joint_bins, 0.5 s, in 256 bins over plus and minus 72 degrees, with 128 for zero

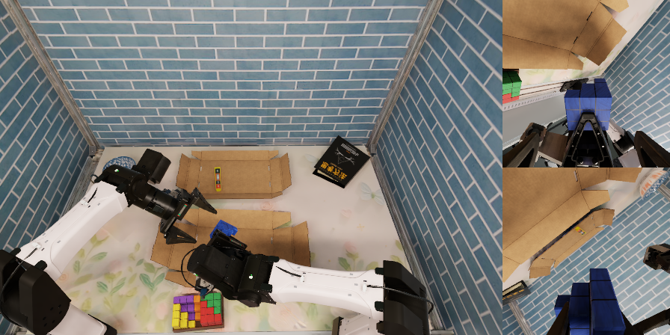R joints 73 83 62 -27 47 -97, 225 5 204, 83 22 -51, 16 79 59, 35. L joints -24 91 83 -67 51 -61, 243 55 233, -15 -78 -60, 55 -57 60, 90. Camera -119 -62 895, 64 -1 -77, -1 -100 0

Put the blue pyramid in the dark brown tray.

128 128 128 128 128 128 82 122 127 121 142 125 119 255
